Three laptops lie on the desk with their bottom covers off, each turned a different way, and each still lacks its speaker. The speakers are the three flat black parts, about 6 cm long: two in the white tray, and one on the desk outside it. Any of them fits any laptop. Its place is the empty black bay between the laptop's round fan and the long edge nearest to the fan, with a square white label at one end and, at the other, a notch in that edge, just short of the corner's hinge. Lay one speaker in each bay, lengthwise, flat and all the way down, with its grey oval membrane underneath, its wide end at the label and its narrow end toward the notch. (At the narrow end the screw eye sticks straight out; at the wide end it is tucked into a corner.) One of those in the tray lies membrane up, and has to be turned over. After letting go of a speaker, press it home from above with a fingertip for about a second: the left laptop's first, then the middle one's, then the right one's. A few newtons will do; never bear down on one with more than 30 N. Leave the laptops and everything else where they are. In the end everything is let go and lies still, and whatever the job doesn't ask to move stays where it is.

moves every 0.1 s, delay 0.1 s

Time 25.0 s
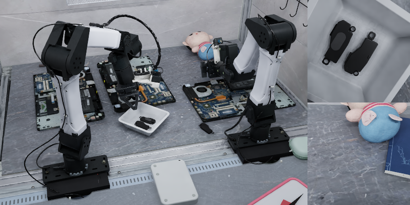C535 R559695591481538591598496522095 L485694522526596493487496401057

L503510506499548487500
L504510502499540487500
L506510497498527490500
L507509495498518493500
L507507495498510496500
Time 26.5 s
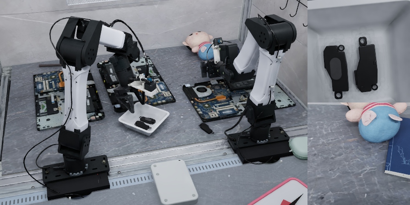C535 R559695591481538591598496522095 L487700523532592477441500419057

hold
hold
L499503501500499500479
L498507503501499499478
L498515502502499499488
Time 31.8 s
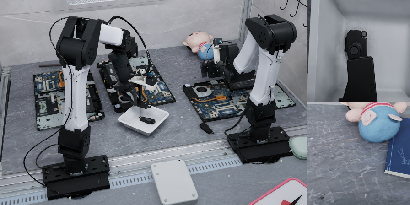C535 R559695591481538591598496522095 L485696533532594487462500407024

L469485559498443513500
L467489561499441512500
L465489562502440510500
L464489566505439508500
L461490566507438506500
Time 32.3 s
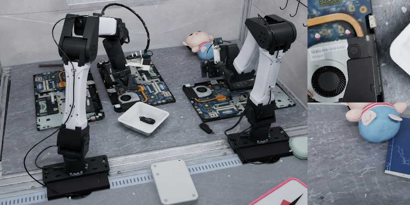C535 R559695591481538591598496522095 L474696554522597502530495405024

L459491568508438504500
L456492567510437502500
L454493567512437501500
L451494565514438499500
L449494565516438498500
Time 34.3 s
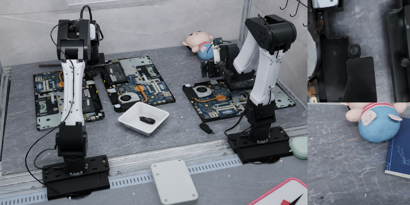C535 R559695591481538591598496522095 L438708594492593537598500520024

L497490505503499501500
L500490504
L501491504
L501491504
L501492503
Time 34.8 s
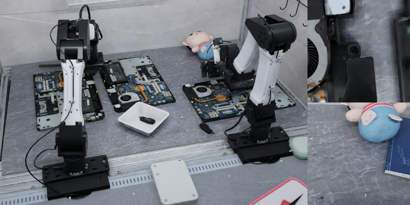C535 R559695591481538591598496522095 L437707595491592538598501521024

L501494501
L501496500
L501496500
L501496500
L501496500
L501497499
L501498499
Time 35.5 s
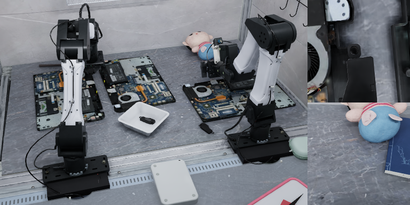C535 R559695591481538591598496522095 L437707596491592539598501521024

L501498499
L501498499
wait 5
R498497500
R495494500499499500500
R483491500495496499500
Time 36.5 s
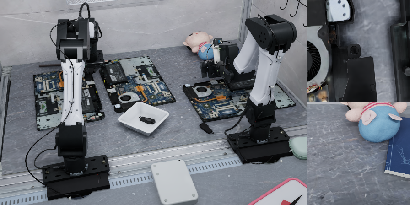C535 R560696590482539590598496522095 L437706596491592539598501521024

R470487501493492499500
R448489497488487499462
R436498489482484497462
R429511475476482494479
R428519465472481492500
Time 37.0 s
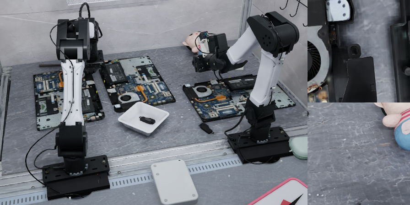C535 R540690590468549581592497538057 L437706596491592539598501521024

R433526452470481489500
R438529443468481486500
R446527433469482484500 L500502501501499500500
R452523429471482482500 L499503502
R462521421472483480500 L499507501502499500500
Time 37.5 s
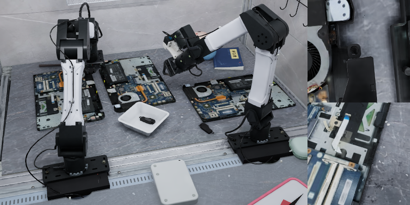C535 R511694571458575552577500563057 L437706596491592539598501521024

R469519417473483478500 L498511500
R480517413475484475500 L498515498
R487515411477484474500 L497515497
R498514415480486473500 L495512499
R506513421482488473500 L494509500
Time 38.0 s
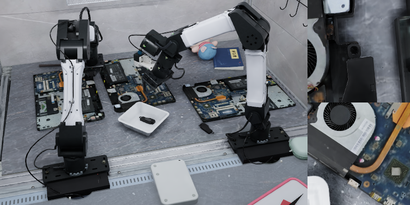C535 R495696540469592522558500582057 L437710594491592539598501521024

R513513441486493476500 L493506501
R516514458489496480500 L494506501
R517514479492500485500 L495507499
R515513492494503489500 L495506499
R510510497495503492500 L496505499
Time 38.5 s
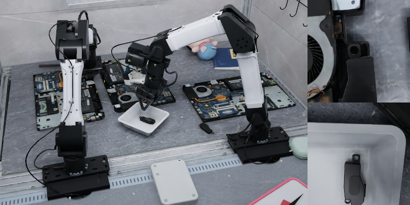C535 R496700526485598511551498586057 L435712594490591540598501522024

R507508498496503495500 L496504500
R506505497497502496500 L497503500
R506504497497502496500 L498503499
R506504497497501496500 L499503499
R506504497497501496500 L499503499
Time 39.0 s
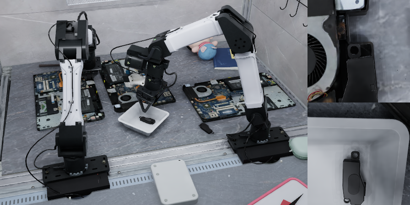C535 R496701525486598510551498586057 L434713594490591540598501522024

R506504497497501496500 L499502499
R506503498497501496500
R505502498498501497500
R503500499
R502500499
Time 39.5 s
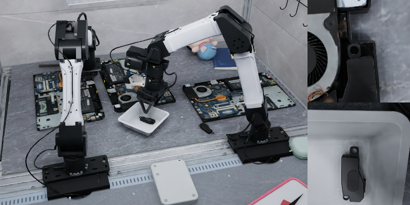C535 R497702525489599508552499585057 L434713594490591541598501522024

hold
hold
hold
R495502499500501501478 L500500500500499500514
R492505499500501502478 L500500500499499500509
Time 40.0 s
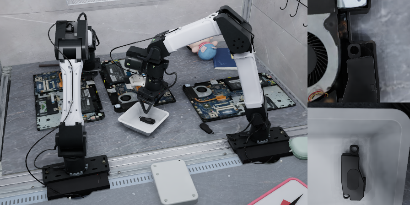C535 R497702525489599508553499585047 L434713594490591541598501522027

R487512499500501502488 L500491502502499500505
R484518500501502502500 L500481503504499500500
R481522501 L500472505506499500500
R481522501 L500467505507500500500
R483519502501500502500 L505477504503500500511
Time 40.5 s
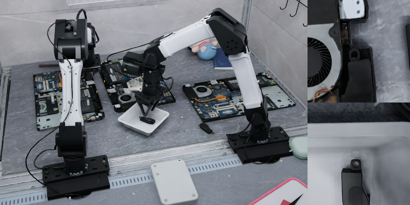C535 R494710526491599507555499583036 L434706596490588546598500522033

R485516504 L509489503500500499511
R487513504 L513499503496500499506
R490512503 L517501504494500499500
R492510502 L519505504493500499500
R494509502501500502500 L518515502491500499500
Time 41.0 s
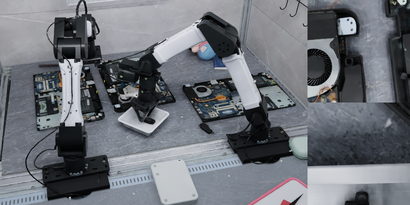C535 R491715527490599508556499583036 L437698598491587548598499521043

R496508501 L512525496490499500500
R497507500 L506527494491498500500
R499507500 L503523495493498500500
R500506499 L502519498495498501500
R501506499 L502518498495498501500
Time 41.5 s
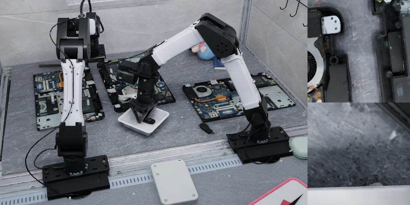C535 R489716527489599508556500583036 L439700598492589545598499520043

R502506499 L503518498495498501500
R502506499 L503518498495498501500
R503506499 L503518499495498501500
R503506499 L502516499496499501500
R504505499 L500509499
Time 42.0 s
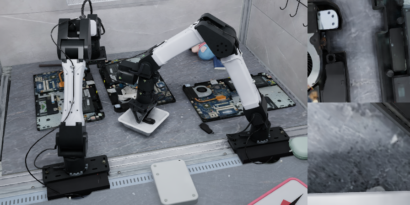C535 R489717527488599508556500583036 L440704597491591541598500521043

R503504499500500498478
R503504499500500498478 L498497501
R503504499500500498488 L499497501
R504504499500500498494 L499497501
R504504499500500498494 L499497501
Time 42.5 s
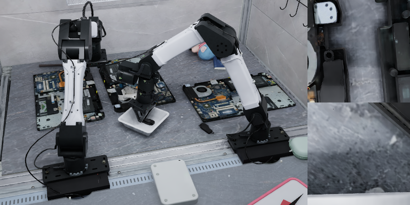C535 R489717527488599509556500583020 L440705597491591540598501522043

R503504498499499498494 L500497501
R503504498499499498504 L500497501
R503503498 L500498501
R503503499 L500498501
R503503499
R502503499
R502503499
R502503499
R502503499
R502503499
R502503499
R502503499
R502503499
R502503499
R502502499
R502500499
R502494499
R502488499
R502474499
R501460500
R495445503500498505500
R486433507500496513500
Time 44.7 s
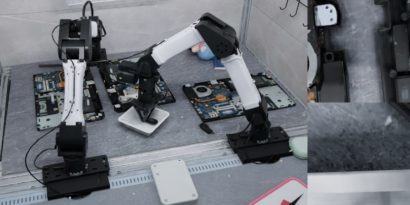C535 R492714526494600507556498583020 L440705597491591540598501522043

R479429512499491525500 L500501500
R472423518499486536500 L500504500
R468421525503480547500 L500509500
R466423527507475553500 L500514500
R467420525514471556500 L500520500
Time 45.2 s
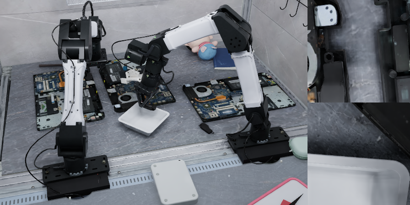C535 R490700532466594500544516589020 L440704598491591541598500522043

R466411524521469559500 L500526498
R472401521529468560500 L501529494497500500500
R479392518535469561500 L501530493496500500500
R489389512541470559500 L501530492495500500500
R498388507545471557500 L500531491494500500500
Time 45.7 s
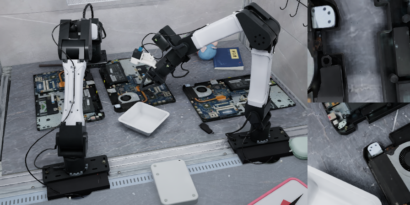C535 R489685539423564498507512599020 L440707598491590542598500522043

R509390500550472553500 L500530490493500500500
R517392495554474551500 L500528489494500500500
R526398486558476548500 L500525490494500500500
R532404479560478546500 L500524490495500500500
R534414474558480541500 L500522491495500500500
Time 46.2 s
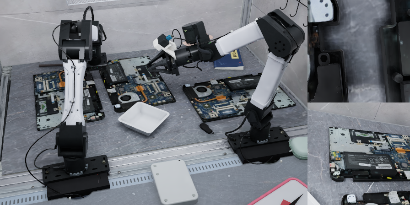C535 R498666538403524495486463592020 L440709597491591541598500522043

R534423472556483537500 L500522492495500500500
R527434475548487530500 L500521492495500500500
R522444478539490525500 L500521492495500500500
R514453484529493519500 L500519492496500500500
R509460489521496515500 L500514494
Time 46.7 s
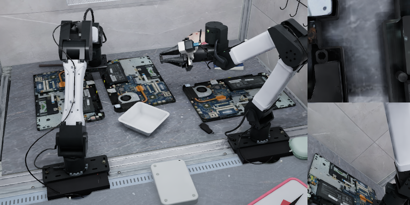C535 R507655532401501485489427568020 L440712597490592539598501522043

R507464492517498512500 L500511494
R506466494514499510500 L501511492496500499500
R506468495512500509500 L501511491495500499500
R506469495511500509500 L501511491495500499500
R505472496510500508500 L502511491495500499500
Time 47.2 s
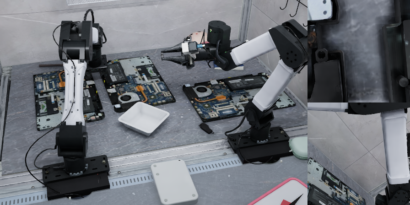C535 R508651531401497483492421561020 L440712597490591541598501522043

R503480499507500506500 L501511492496500499500
R500489501504500503500 L501511492496500499500
R499493502 L500510492496500500500
R499495502 L501510492496500499500
R499498502 L501510492496500499500
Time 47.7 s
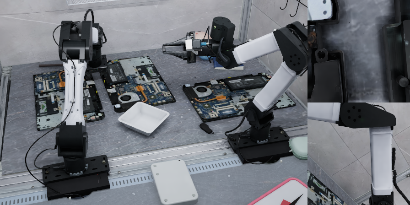C535 R509646530402493482496417556020 L440712597490591541598501522043

L501510492496500500500
R499502501 L501510492496500499500
R500502501 L501510492496500499500
R500502501 L500510492496500499500
R500502501 L501510492496500500500
R499502500 L501511492496500500500
R499502500 L501510492496500499500
R499502500 L500510492496500499500
R499502500 L500510492496500500500
L501510492496500500500
L501510492496500499500
L500511492496500499500
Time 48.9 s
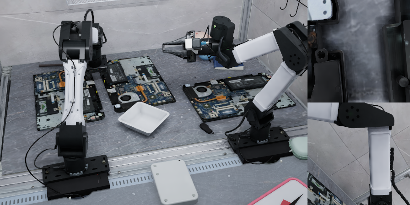C535 R509646531402493483496417556020 L440712597490591541598501522043

L500510492496500499500
L501510492496500500500
L502509493496500500500
L501507494497500500500
L500499497499500500500
L499491499501500500500
L502477500502499498500
L504464501504499497500
L515448499507496489500
L525433498510494481500
L541417497516491470500
L553405497521488461500
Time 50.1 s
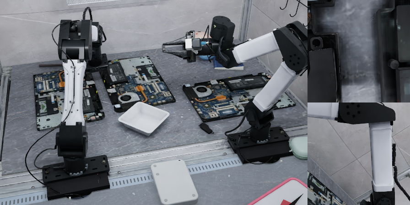C535 R509646531402493483496417556020 L444707593499592539596489528043

L563400493522488455500
L567399493523489450500
L566400487520492449500
L563400481518495448500
L560399474515499449500
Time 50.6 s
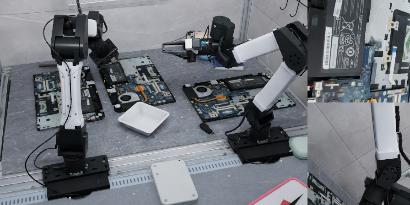C535 R509646531402493483496417556020 L464685582537577551570440539043

L558398467514502449500
L554400459511506451500
L551403451509510453500
L546408444506514456500
L542412437504517458500
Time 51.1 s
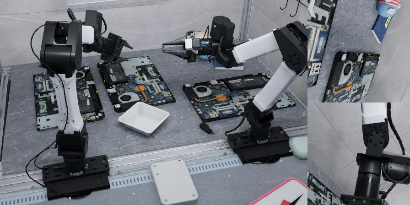C535 R509646531402493483496417556020 L481666563572548551528414542043

L536419429502520462500
L532425423501523464500
L526434425501524469500
L521442428501524474500
L516450445503521480500
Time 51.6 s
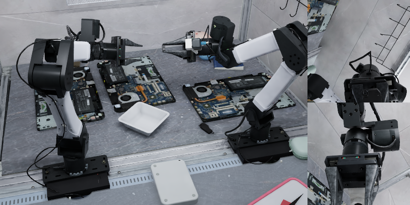C535 R509646531402493483496417556020 L492653537593519531501414551043

L513457459505517485500
L510464477508512490500
L508469488510507493500
L506471493511505495500
L505474496512503496500
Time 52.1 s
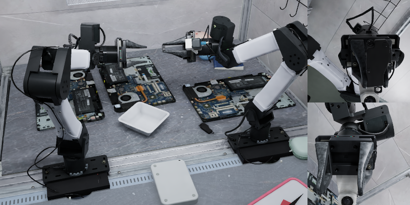C535 R509646531402493483496417556020 L495649530598510520497417555043

L504476496511503497500
L503476495511503497500
L502475495511503497500
L502475495511503497500
L502475495511502497500
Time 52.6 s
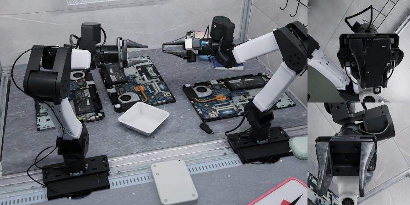C535 R509646531402493483496417556020 L495649530598509519497416555043

L502477495510502498500
L501479496509502498500
L500483498507501499500
L500489500505500499500
L500495501
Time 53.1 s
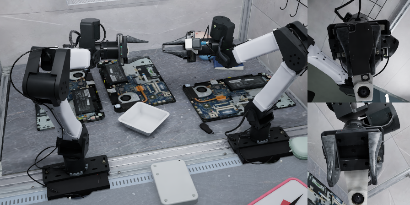C535 R509646531402493483496417556020 L496643529598506518497412548043

hold
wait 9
L501503504
L503505506
L507509514498500500500
L511512520497500500500
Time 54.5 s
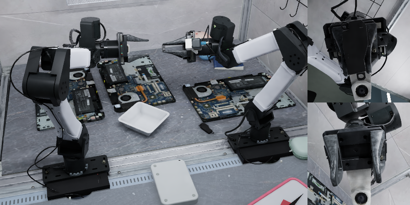C535 R509646531402493483496417556020 L497644529598506517497412547043

L515514526497499499500
L517513528498499499500
L518508524
L518504521
L516498514502498498500
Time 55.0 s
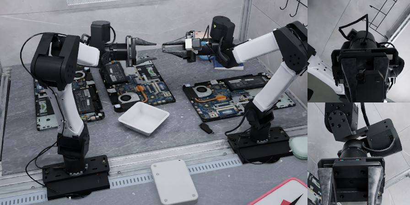C535 R509646531402493483496417556020 L504651538599507515498415553043

L514497510502498498500
L509497507
L506497506
L503497506
L501498505
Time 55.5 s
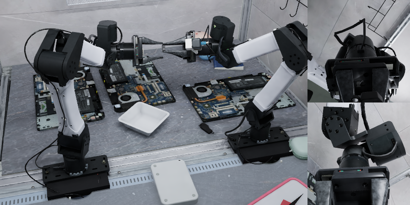C535 R509646531402493483496417556020 L508650539599506516497414551043

L501499505
L500500504
L500500504
L500500503
L500500502
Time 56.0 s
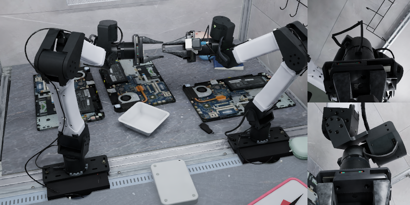C535 R509646531402493483496417556020 L508650540598505517496414551043

hold
hold
hold
hold
L500500500499500500475
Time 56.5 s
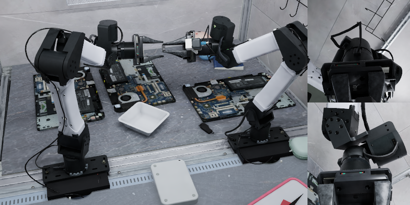C535 R509646531402493483496417556019 L508650540598505517496414551043

L500500500500500500475
L500500500500500500486
L500501500499500501495
L500501500499500501495
L500501500499500501495
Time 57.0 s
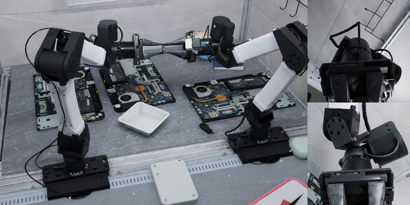C535 R509646530402494482495417556019 L508650541598505517495414551024

L500501499499500501505
hold
hold
hold
hold
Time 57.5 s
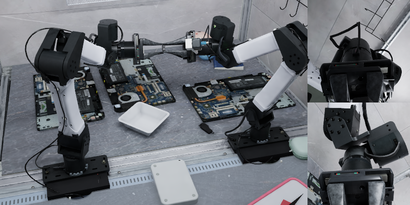C535 R509646531402493482496417556019 L508650541598505517496414551024

hold
hold
hold
hold
hold
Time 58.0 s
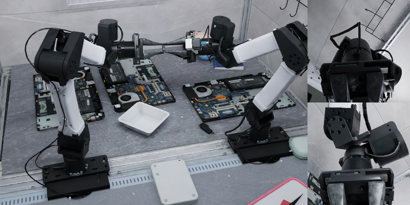C535 R509646531402493482495417556019 L508650541598506517496414551024

hold
hold
R500500500500500500532
R500500500500501500532
R500500500500500500519
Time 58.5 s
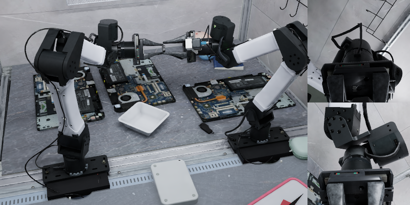C535 R509646531402493482496417556049 L508651540598507517497415553024

hold
L500498500
hold
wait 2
R504500500 L496500503502499499500
R508500500 L492501505501498500500
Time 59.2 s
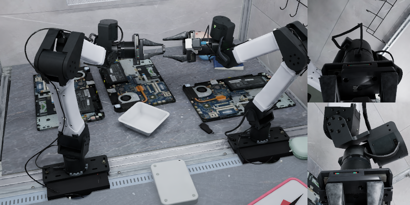C535 R509646531402493483496417556050 L508650541598506518496414551024

R516501501498500499500 L487509518502494504500
R523502500496500499500 L483515530503489508500
R520510502487502494500 L478529549505483517500
R513520503478503489500 L476540565506478525500
R500534504466507482506 L469554570507478536500
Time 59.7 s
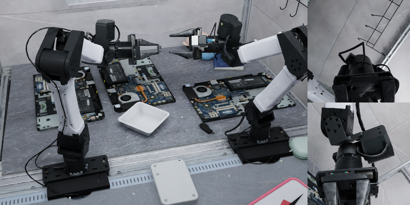C535 R515644533401493487498419558050 L503655551594515530499412547024

R491545507457511475506 L462566567506479544500
R490556506453517468500 L451575554504484552500
R493561502453519464500 L443581542501489557500
R506570495456522458500 L434580525497497561500
R518575488459523454500 L429577513493504563500
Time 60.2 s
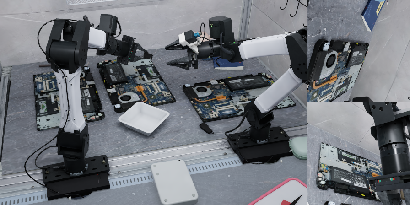C535 R511659534403524500489457590055 L489677573565558549539419543024

R535574479465522450500 L425569498488512563500
R548571473470521448500 L423562486484518561500
R565563467476520445500 L425552475480523557500
R577556462480518443500 L427543468476526552500
R586543463486515444500 L443534467477524542500
